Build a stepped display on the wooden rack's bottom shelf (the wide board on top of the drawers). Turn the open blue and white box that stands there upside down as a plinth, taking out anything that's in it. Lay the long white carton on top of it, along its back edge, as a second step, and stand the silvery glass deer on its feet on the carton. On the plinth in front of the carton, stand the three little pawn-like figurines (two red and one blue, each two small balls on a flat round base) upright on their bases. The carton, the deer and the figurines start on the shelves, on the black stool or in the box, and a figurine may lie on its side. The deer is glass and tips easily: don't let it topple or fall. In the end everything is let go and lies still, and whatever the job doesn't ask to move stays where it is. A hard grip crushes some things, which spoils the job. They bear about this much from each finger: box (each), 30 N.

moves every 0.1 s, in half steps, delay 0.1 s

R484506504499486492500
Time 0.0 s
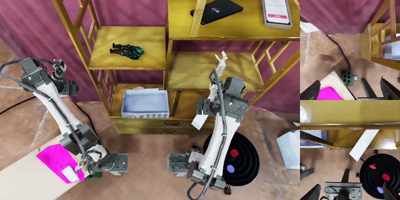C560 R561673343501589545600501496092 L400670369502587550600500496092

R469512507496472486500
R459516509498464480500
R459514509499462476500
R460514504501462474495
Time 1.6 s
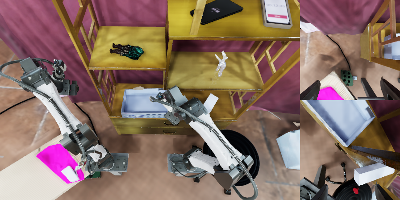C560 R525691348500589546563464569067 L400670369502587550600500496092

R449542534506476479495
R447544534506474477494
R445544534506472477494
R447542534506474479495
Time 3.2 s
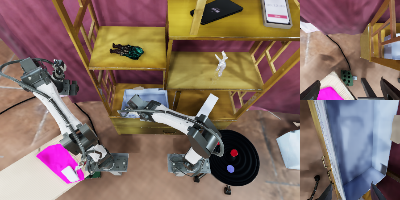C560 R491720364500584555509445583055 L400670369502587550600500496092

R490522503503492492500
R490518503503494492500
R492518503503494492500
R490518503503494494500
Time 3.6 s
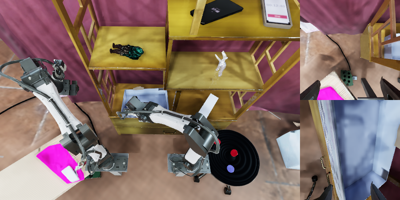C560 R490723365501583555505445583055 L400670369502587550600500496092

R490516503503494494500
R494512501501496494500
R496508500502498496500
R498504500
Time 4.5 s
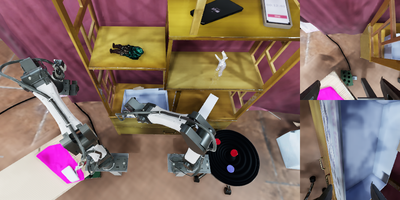C560 R488725365501583556502444583055 L400670369502587550600500496092

hold
hold
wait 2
R494522501
R488542503500498500500
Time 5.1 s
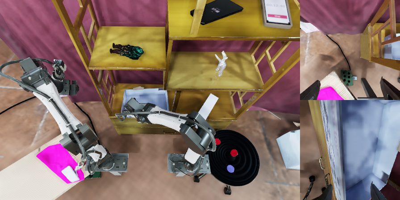C560 R488725365501582557502443582055 L400670369502587550600500496092

R494556499
R502556496
R504540498
R502530498
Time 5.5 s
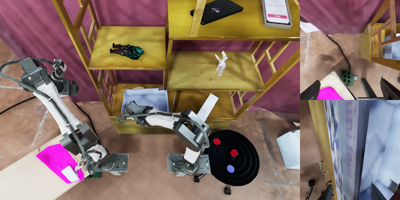C560 R487734366501582557501443582055 L400670369502587550600500496092

R501514494
R501506488
R499500474
R500498464
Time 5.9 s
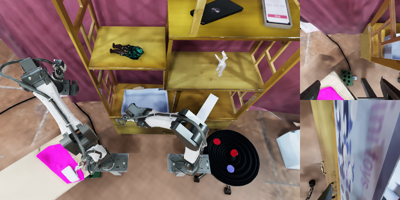C560 R487738364501583556499444583055 L400670369502587550600500496092

R501492458
R501488456
R500488460499504506500
R500490468499504506500
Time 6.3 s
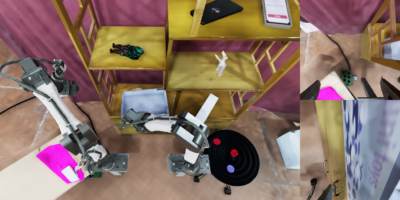C560 R486738358502582557498443582055 L400670369502587550600500496092

R502492484515504506512
R503494494531504505512
R506496501543504503518
R509494507549504503512
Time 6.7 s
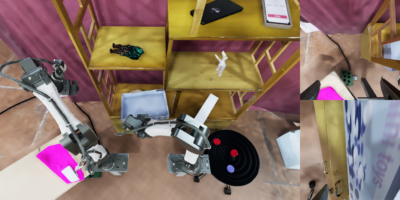C560 R486739355500576565498435576070 L400670369502587550600500496092

R511494511550506501518
R518498514552508494513
R520498520551508490506
R523490524553508488500
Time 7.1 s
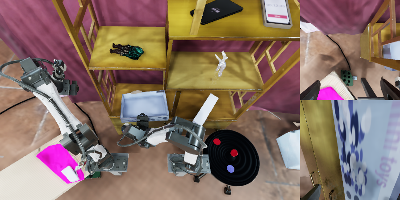C560 R484740357496556583503417556091 L400670369502587550600500496092

R525484523553506486500
R524484521550506482500
R528488519548508475500
R526492517547508471500
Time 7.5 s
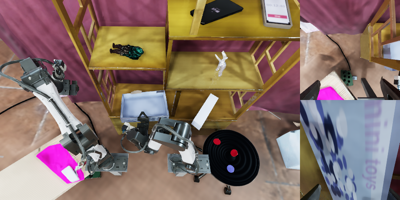C560 R484737361495527596512405527091 L400670369502587550600500496092

R525498507528508465500
R524506501507506457500
R512494503501504474495
R502490504501502490495
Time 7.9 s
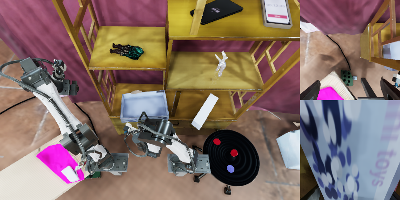C560 R487737362499512599502401512090 L400670369502587550600500496092

R500488504502502496492
R498488504502502500492
R498490504502502502492
R498490504500500502492
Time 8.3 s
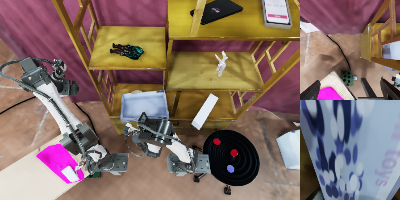C560 R487737362500512599497401512079 L400670369502587550600500496092

R498490502500500504492
R496490502500500504492
R498492502500500504492
R498494502500500504492
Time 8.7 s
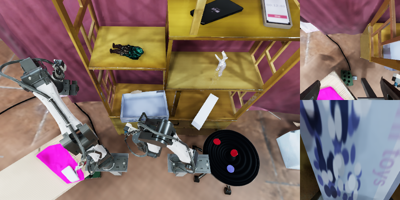C560 R487737362500511599497401511069 L400670369502587550600500496092

R498494502500500504495
R498496502500500504495
R496488500500500504506
R496482500
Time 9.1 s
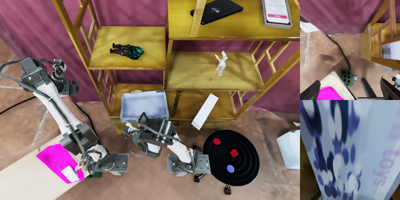C560 R487736362500512599497401512069 L400670369502587550600500496092

R494462501506500503500
R492450501510500503500
R496464500508500497500
R500482500503500494500
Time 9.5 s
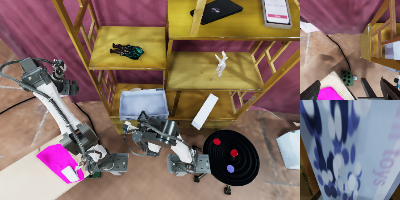C560 R486731363499509600501400509069 L400670369502587550600500496092

R504494500
R504496498
R504496498
R504498500
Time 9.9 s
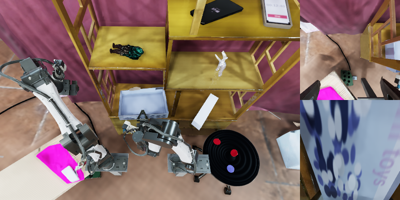C560 R485729363499508600499400508069 L400670369502587550600500496092

hold
hold
hold
hold
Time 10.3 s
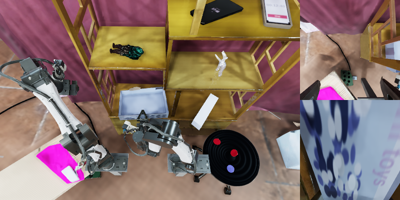C560 R486729363499508600498400508069 L400670369502587550600500496092

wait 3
R486470498502502500500
R473440495506504499500
R459410492510504515500
R451398495511504531500
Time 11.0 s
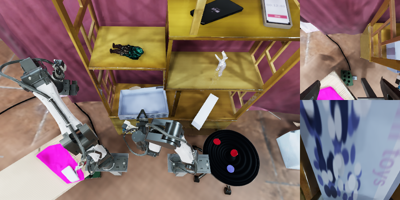C560 R485724362501506600497400507069 L400670369502587550600500496092

R465398494510504535500
R479396494510504539500
R485426496508504576500
R486458498506502610500
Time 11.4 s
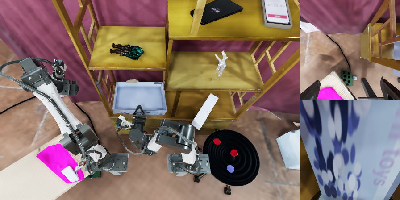C560 R481709361503501600515401501069 L400670369502587550600500496092

R484486500505500634500
R484490500506498650500
R484486500508498660500
R484486500508498664500
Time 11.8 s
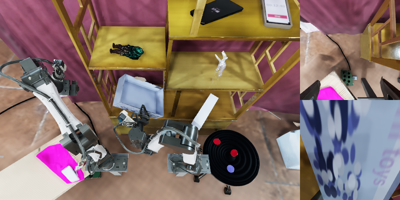C560 R481707361504501600567426498069 L400670369502587550600500496092

R484486500508498666500
R484486500508498666500
R484486500508498666500
R484488500508498668500
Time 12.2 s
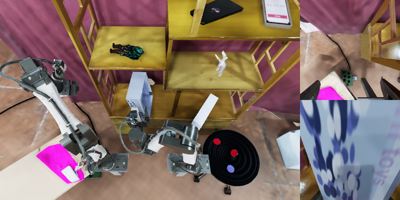C560 R481707361505501600600493495069 L400670369502587550600500496092

R484488500508498668500
R484488500508498668500
R484488500508496666500
R484488500508496666500
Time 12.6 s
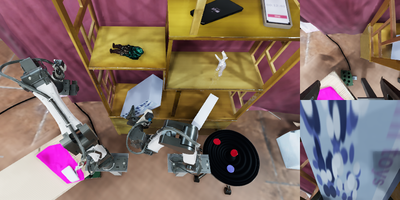C560 R481706361505501600575566496069 L400670369502587550600500496092

R476518501507494634500
R466550502503492604500
R456584503497488565500
R452596503495486545500
